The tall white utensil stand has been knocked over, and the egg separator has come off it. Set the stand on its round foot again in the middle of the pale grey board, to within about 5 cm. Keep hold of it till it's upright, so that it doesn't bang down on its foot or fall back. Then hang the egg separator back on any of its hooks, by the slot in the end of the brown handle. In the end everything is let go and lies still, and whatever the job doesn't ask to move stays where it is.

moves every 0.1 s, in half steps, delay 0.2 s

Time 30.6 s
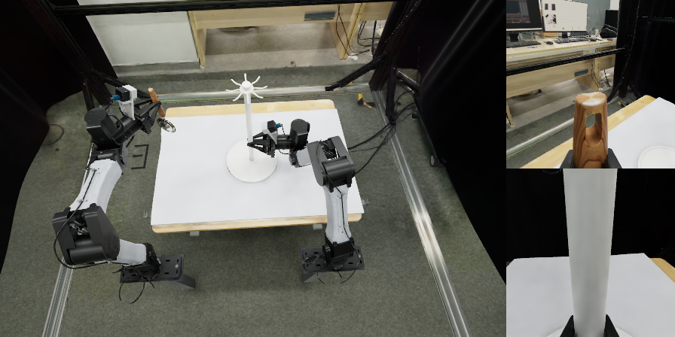C562 R490714391400501502502501600019 L420665398557505582582497443023

R505492507
R505492507
R505492507
R505492507
R505492507
R505492507
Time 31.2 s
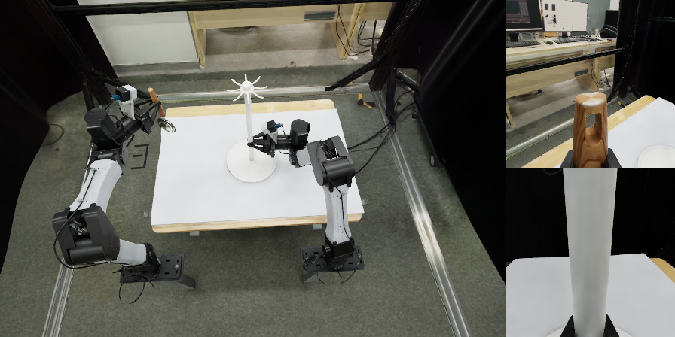C562 R490714391400500502502501600019 L420665398557505582582497443023

R504492504
R502492504
R500492502
R500492502
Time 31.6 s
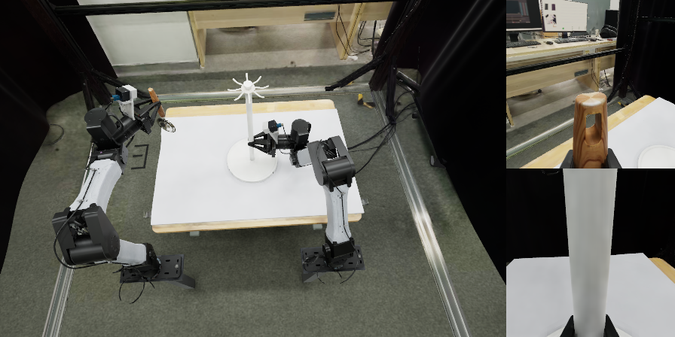C562 R491714391400500503503501600019 L420665398557505582582497443023

R500492502
R500492502
R500492502
R500494502
R500494502
R498494502
R498494500
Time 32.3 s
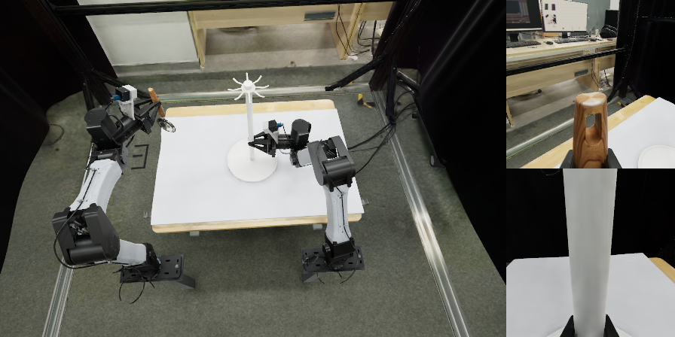C562 R491714391400500503503502600019 L420665398557505582582497443023

R498494500
R498494502502500500540
R498494502502500500540
R498494502502500500540
R498498500502500500524
R498498500502500500519
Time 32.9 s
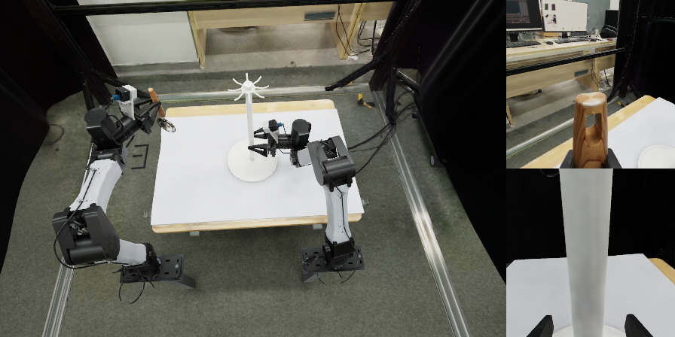C562 R491713391400500503503502600059 L420665398557505582582497443023

R498500500502500498508
hold
hold
hold
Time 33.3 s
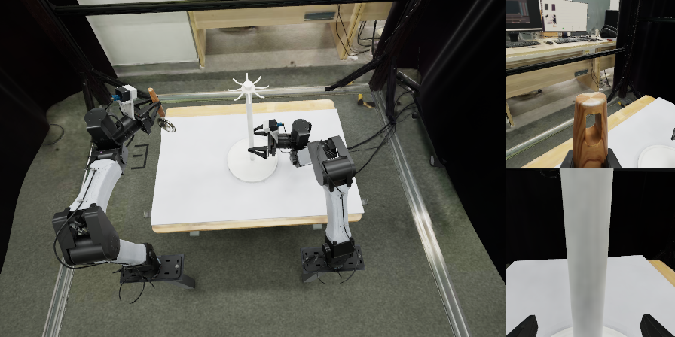C562 R491713391400499503503501600080 L420665398557505582582497443023

R522496498 L525496487500502500490
R547490497 L551490471500504500490
R551486495500500498500 L554492467
R554482487495506493500 L564502462496504498490
R546484479489510491500 L562520464490502497490
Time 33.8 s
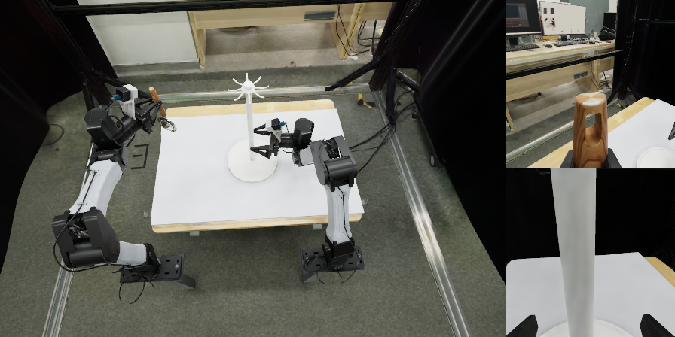C562 R494713393400500505505502600080 L422662397558504582582499442023

R535488475489510489500 L549536477484498498490
R542490478485514486500 L555534475484500498490
R552498481482520484500 L557530472486498499490
R548506483479520486500 L547534477486498499490
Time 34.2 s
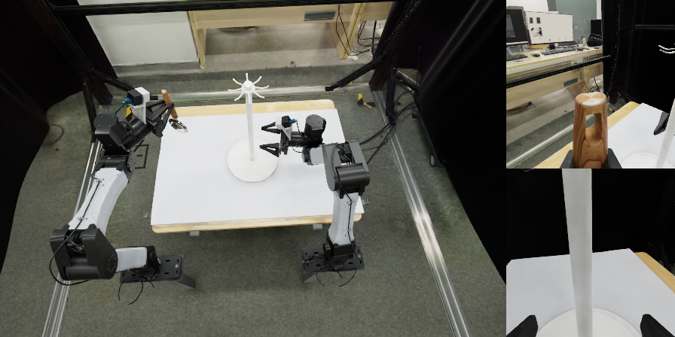C562 R503707392401504511511503599080 L435656389563501578578502437023

R552502481480522484500 L555532473486500499490
R555502477476522481500 L557530476486498499490
R549504475478520484500 L548534483484496500490
R557498472478522484500 L554532479484500500490
